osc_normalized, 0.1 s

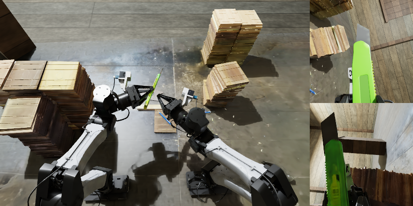R 284 -25 281, 77 64 7, 9 1 -100, 0. L 294 14 313, 38 -93 1, -26 -9 96, 33. Camera -117 9 875, 53 -2 -85, -5 -100 -1

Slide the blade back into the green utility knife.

[-0.002, -0.003, 0.012, 0.000, -0.010, -0.009, 1.00, 0.000, 0.000, 0.000, 0.000, 0.000, 0.000, 1.00]
